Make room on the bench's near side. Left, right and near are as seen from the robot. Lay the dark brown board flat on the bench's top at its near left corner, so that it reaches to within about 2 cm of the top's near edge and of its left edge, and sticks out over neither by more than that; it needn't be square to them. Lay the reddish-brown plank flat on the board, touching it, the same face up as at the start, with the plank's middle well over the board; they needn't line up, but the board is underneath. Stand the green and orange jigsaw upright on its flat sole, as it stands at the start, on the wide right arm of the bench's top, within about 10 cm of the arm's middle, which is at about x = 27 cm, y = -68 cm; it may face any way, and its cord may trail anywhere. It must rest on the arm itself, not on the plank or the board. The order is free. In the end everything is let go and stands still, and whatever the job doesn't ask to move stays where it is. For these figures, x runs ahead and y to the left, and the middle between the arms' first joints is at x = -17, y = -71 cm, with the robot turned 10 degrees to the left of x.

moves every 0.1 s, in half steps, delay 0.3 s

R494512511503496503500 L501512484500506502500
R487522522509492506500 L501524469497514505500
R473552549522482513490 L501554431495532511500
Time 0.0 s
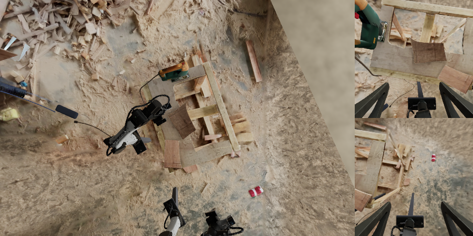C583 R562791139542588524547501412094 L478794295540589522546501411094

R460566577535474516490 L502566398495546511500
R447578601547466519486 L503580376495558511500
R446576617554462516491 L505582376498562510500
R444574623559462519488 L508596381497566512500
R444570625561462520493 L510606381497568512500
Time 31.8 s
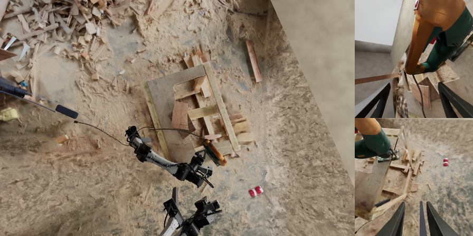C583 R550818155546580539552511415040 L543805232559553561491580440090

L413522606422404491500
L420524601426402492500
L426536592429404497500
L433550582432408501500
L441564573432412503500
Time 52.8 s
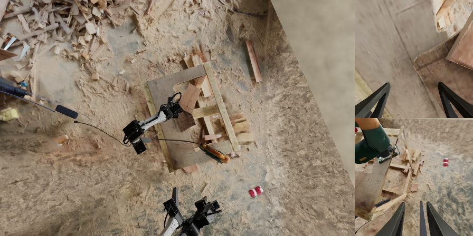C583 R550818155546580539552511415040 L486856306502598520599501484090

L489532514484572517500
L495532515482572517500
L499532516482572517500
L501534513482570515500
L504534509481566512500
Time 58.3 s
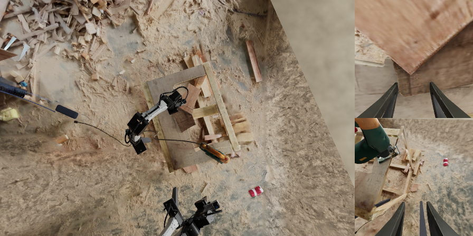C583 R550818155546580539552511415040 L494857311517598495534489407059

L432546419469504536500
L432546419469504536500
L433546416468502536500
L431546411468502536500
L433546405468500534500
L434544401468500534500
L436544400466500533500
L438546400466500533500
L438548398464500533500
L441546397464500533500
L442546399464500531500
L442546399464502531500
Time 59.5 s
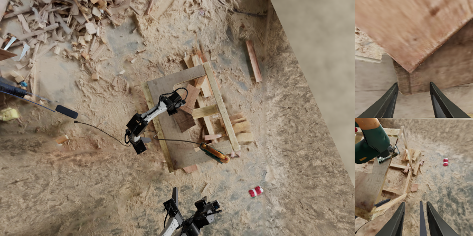C583 R550818155546580539552511415040 L493857309516599496536490407059

L443544404464502531500
L445544406464504531500
L445546406464504531500
L443548406464504531500
L443546406464504531500
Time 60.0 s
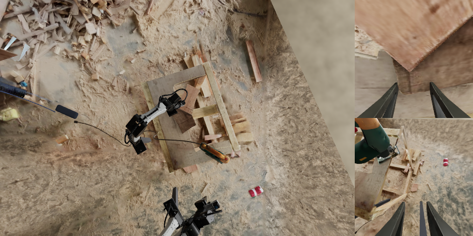C583 R550818155546580539552511415040 L492857307516599496539490408058

L444544408464504531500
L444544408464506531500
L444546408464506531500
L443548406464506531500
L456540437479504528500
L468530468494502525500
L476526480507500524500
L483522492516498522500
L486520491520498521500
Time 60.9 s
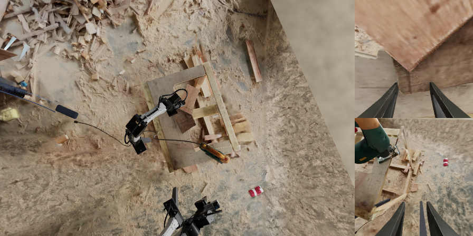C583 R550818155546580539552511415040 L492857307515599496539490408058

L490518490522498519500
L501520484519498514500
L513520476512500509500
L519524467503500507500
L526528459
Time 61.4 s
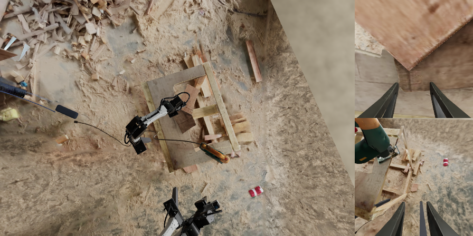C583 R550818155546580539552511415040 L492856307508599509539505408058

L530532445489498504500
L534536430485498503500
L539540414475494501500
L537544406469490501500
L539546398458484497500
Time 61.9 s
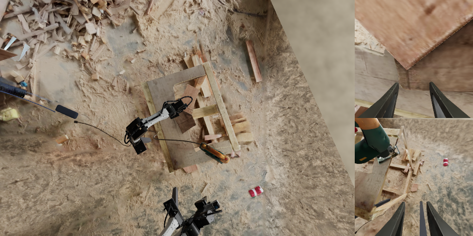C583 R550818155546580539552511415040 L493855306503599516538514409058

L541548386450480493500
L500500500500500500500
L500500500500500500500
L494500509503504503500
L495500505
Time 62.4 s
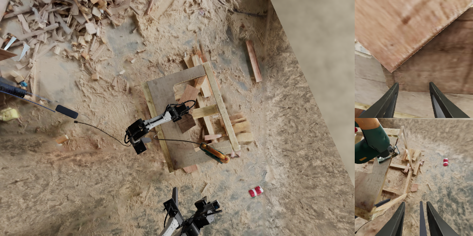C583 R550818155546580539552511415040 L498856300505599514542510410058

L495500505
L498510502496504499500
L499518496489506495500
L499524494481504492500
L498530491473502492500
L493530486468502495500
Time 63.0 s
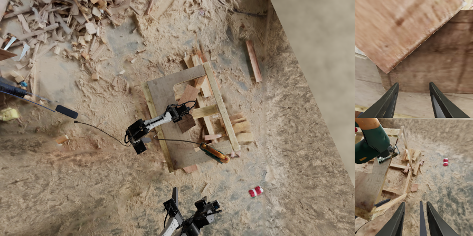C583 R550818155546580539552511415040 L499856299506599512542509410058

L490530481466502497500
L495528474466500499500
L499526469464496498500
L506528452471494502500
L514530437477494503500
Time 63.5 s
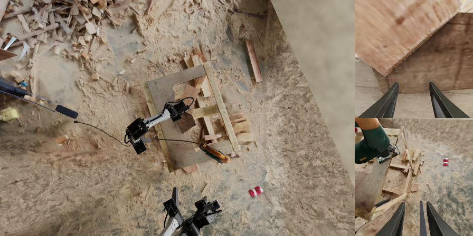C583 R550818155546580539552511415040 L499856299513599501542495409058

L517530434483490504508
L519530431487488505508
L525528426487486503508
L525530426485484501500
L527528426484482500505
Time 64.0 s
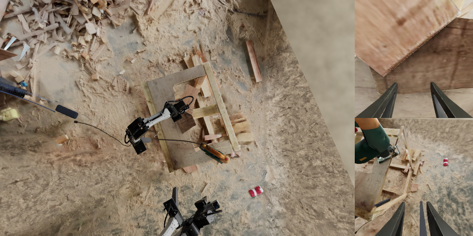C583 R550818155546580539552511415040 L500856297512599500547494412066

L527528424484482500500
L534528419482482498506
L536528422482482498500
L536528428482482498506
L538528430482480498500
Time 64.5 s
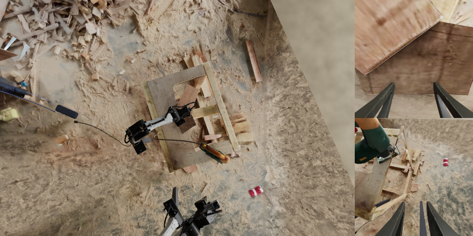C583 R550818155546580539552511415040 L504856290511599504554497416074

L538528430484480500506
L538528429484480500500
L530528437482486500500
L526528438481488502500
L524528440479488502500
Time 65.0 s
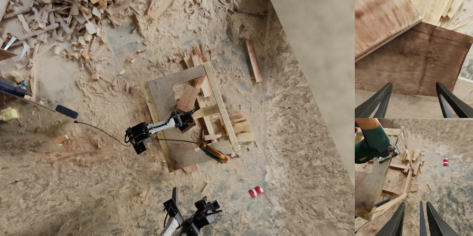C583 R550818155546580539552511415040 L509856284511599507563498422084

L524528440481490502500
L522530437481492502506
L520530439481492504506
L519528441479490504500
L516528446479494504500
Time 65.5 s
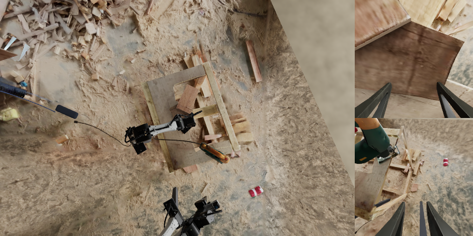C583 R550818155546580539552511415040 L512856280511599508568498427087

L516528444479494504500
L515528442481494504500
L514528444481496504500
L512530447481498504500
L508528453481498504500
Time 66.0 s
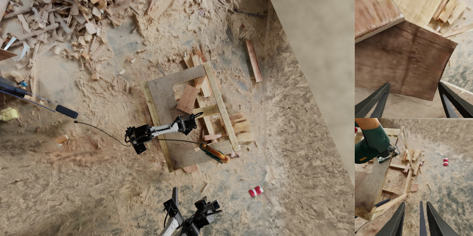C583 R550818155546580539552511415040 L514856278511599509571498430091

L507528457481498504500
L500500500500500500500
hold
hold
L501502494
